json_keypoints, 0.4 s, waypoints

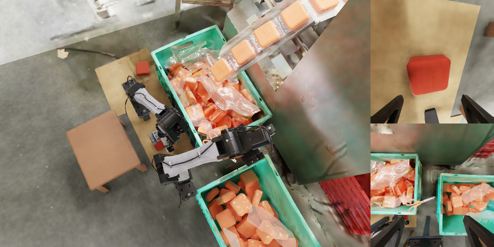R 277 -275 653, 48 -1 -88, -1 -100 1, 92. L 14 45 91, -23 0 -97, -97 -2 23, 91. Camera -36 -352 1662, 13 25 -96, 88 -48 0
{"right": {"points": [219.4, -273.0, 758.0, 277.5, -218.7, 652.2, 276.9, -330.7, 653.7]}, "left": {"points": [42.4, 45.9, 207.3, -40.0, 44.1, 103.8, 68.3, 46.7, 77.6]}}

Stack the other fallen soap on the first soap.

{"right": {"points": [219.3, -273.0, 758.1, 277.5, -218.7, 652.3, 276.8, -330.7, 653.7]}, "left": {"points": [43.9, 50.3, 169.1, -38.7, 49.1, 65.7, 70.1, 52.1, 39.3]}}
